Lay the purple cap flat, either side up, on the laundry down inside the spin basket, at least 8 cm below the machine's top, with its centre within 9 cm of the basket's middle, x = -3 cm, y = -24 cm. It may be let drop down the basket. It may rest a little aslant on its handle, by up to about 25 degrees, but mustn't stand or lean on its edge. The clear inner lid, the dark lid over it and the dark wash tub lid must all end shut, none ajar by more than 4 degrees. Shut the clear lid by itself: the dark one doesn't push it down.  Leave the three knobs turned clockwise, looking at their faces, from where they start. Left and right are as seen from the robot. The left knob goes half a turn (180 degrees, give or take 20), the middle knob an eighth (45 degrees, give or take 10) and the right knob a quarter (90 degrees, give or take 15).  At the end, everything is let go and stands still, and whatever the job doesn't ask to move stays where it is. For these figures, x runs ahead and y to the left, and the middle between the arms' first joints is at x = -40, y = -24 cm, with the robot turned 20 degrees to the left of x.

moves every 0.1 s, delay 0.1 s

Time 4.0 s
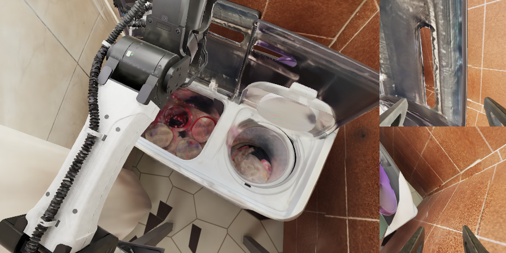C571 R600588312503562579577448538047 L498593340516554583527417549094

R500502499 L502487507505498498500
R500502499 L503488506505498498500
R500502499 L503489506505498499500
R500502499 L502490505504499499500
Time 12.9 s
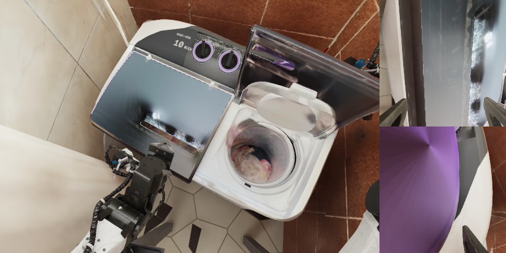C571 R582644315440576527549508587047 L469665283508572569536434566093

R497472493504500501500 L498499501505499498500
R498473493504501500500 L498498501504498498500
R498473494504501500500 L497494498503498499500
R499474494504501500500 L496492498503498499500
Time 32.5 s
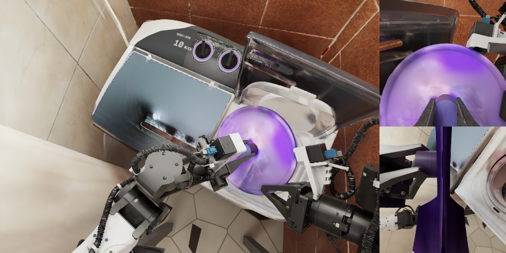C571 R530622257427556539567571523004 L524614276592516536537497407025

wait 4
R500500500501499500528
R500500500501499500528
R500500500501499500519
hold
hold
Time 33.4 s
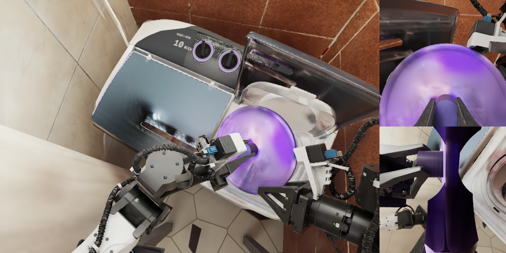C571 R530622257427556539567571523030 L524615276592516536537497407025

hold
R511492494500500500509
R522484488500500500509
R521485488499500500505
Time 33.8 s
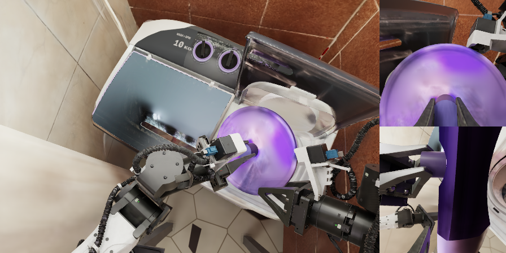C571 R531620257427556540567570525036 L524615276592516536537497407025

R519489485498500498509
R518493482496500497509
R520493488498504493512 L506514501498500507490
R520494494499507490507 L513528503496500514490
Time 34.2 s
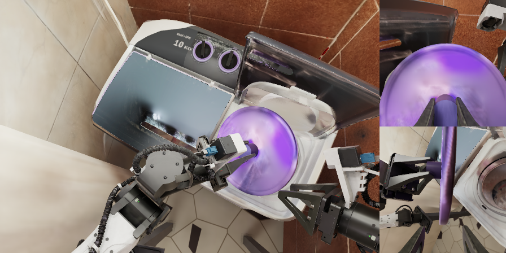C571 R540614256431556545570567525048 L524615276592516535536497407025

R512500495498506490500 L514530504495500515490
R515502499499509487507 L515535506494499519490
R518501502500512485507 L514538509494498521490
R517501503500512486500 L512532509495498518490
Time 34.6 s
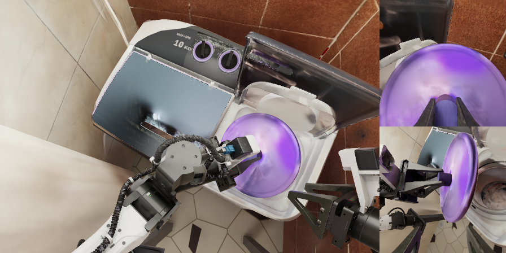C571 R544611256438561549577559523058 L529623276590530531533496406025

R520499508502514485508 L512538508494498520490
R521498511503515483507 L512542507494497523490
R520498511503514485500 L511535507495498520490
R522495513504515484507 L510539507495498521490
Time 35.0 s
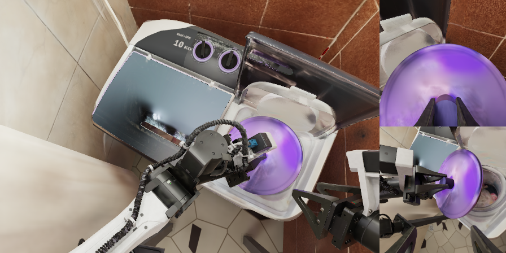C571 R547611257451567556586548518067 L535633278584546528533497406025

R525494514505517484507 L508543508495498522490
R523494514505516485500 L508539508495498521490
R525493514506517485508 L508542508495498521490
R526492514506517484507 L506543510495499521490
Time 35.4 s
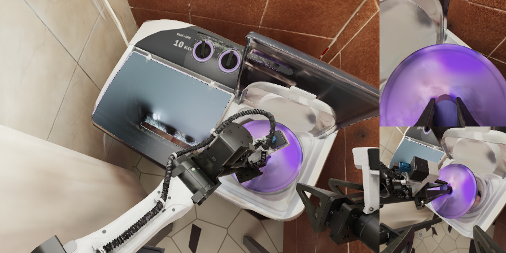C571 R551610259466571562593535511075 L539644280575561525533497406025

R526491514507517484500 L507543511495499521490
R526490515507517484507 L504544511495499520490
R526489514508517485507 L502541509496499517490
R525489514508516486505 L500536508497499515490
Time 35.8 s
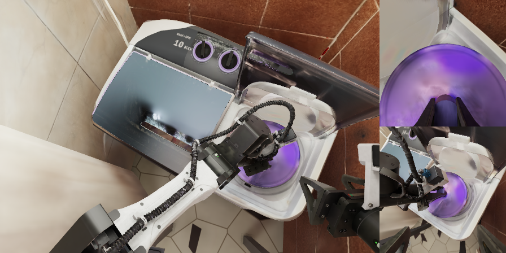C571 R555610261481573566597522504085 L544655284565573521533498406025

R524488512508515488500 L499531507497499513490
R522489511508514489507 L499525505498499511490
R520489510507514490507 L499521504499500509490
R518490510507513490500 L498519503499500508490
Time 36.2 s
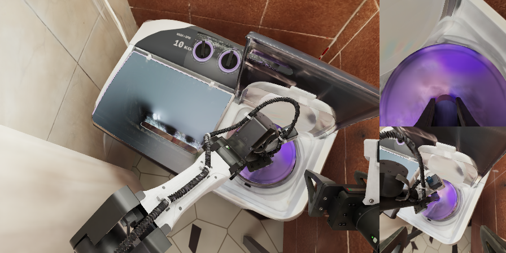C571 R558608264493572569599512497092 L545663287560578520534498406025

R518490509507512491500 L498518502499500507490
R518491509507512492500 L498517502499499507490
R517491508507511493500 L498517503499499506490
R516492508506511493500 L499516504499499506490
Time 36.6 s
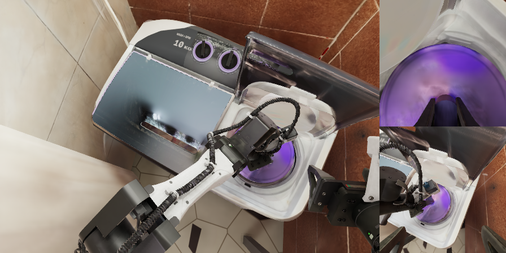C571 R561607265502570571600505493094 L546667288558579519533498406025

R514493507506510494500 L499514503499499505490
R513494506505509496500 L499511503500499505490
R511494505505508497500 L498508502500499504490
R510495505505508498500 L498506503500499504490
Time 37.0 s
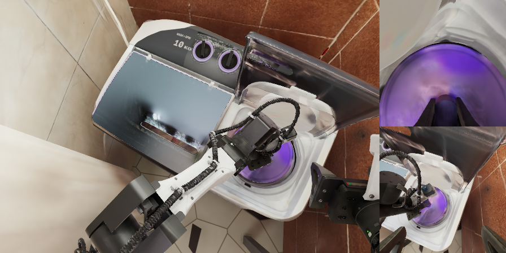C571 R562606266506569572600501490094 L546669288557580518533498406025

R510495505505508498500 L498506503500499504490
R509495505505507498500 L498506502501499504490
R508497503503506499500 L498507502500499504490
R505500502502504499500 L497507501500499504490
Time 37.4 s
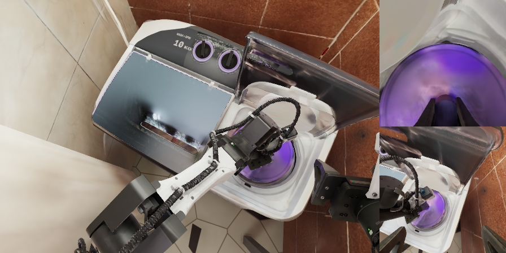C571 R563605267510567574599500486094 L546669288557580519534498406025

R503502500 L497506499500500504490
R501503500 L497504498499500503490
R500502499 L498502497
L499501498
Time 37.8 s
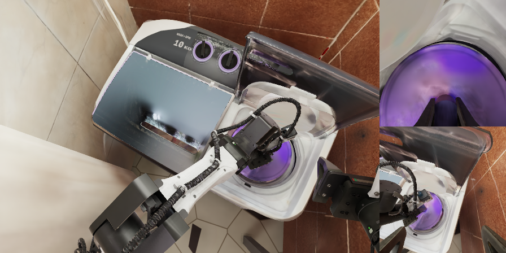C571 R565605267513565575599500483094 L546670289554582519534499406025

hold
hold
hold
hold
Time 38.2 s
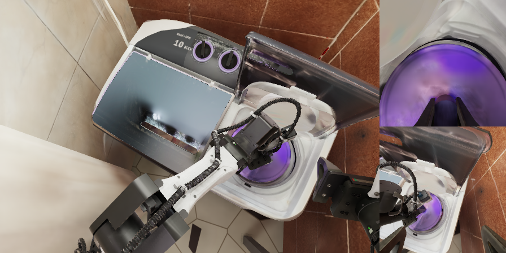C571 R565605267513565575599500483094 L545671289554582519534499406025

hold
L501506500
L500512500
L501517500
L501518501501500498490
L502519502502501497490
L501521501502500497490
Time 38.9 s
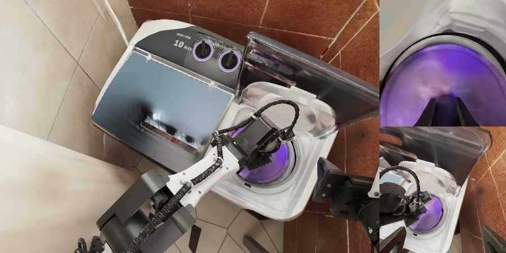C571 R565605267513565575599500483094 L545675289553583518534498406025

L499525499
L498527498
L499525499
L498525499
